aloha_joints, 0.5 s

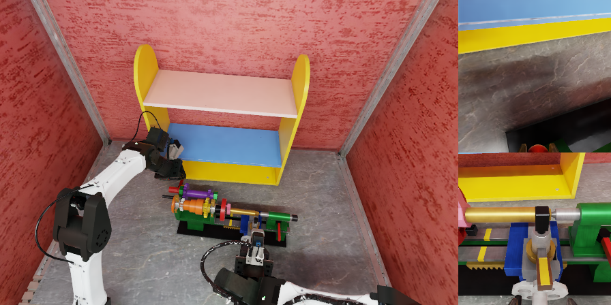R joints 73 73 35 -23 64 59, 217 -119 148, 92 -8 -38, -8 -100 1, 34. L joints -12 117 101 -51 22 -10, 459 142 141, 27 -45 -85, -18 -89 41, 16. Camera -60 -33 882, 66 0 -75, 4 -100 3
[-0.206, 2.047, 1.759, -0.883, 0.393, -0.169, 0.17, 1.269, 1.277, 0.605, -0.410, 1.122, 1.035, 0.37]

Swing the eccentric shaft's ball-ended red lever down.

[-0.177, 2.119, 1.772, -0.936, 0.507, -0.114, 0.13, 1.269, 1.277, 0.605, -0.410, 1.122, 1.035, 0.37]
